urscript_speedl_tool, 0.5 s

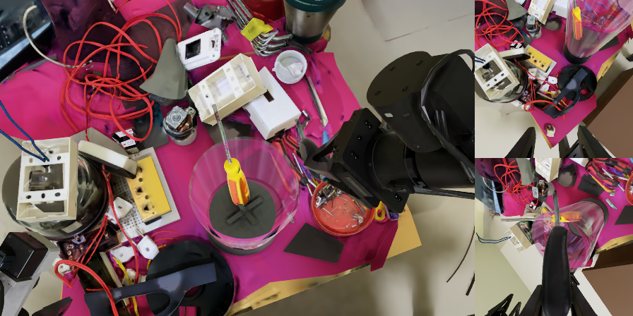R 101 507 156, -54 82 20, 71 57 -42, 28. L -215 528 12, 31 83 47, 84 -1 -54, 44. Camera 863, 0 95 31, 100 0 0

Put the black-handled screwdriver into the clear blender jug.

speedl(in_tool([-0.001, 0.000, 0.000, 0.01, 0.00, 0.00]), a=5) # right
rq_move(255) # right
speedl(in_tool([0.000, 0.000, 0.000, 0.00, 0.00, 0.00]), a=5) # left
rq_move(130) # left
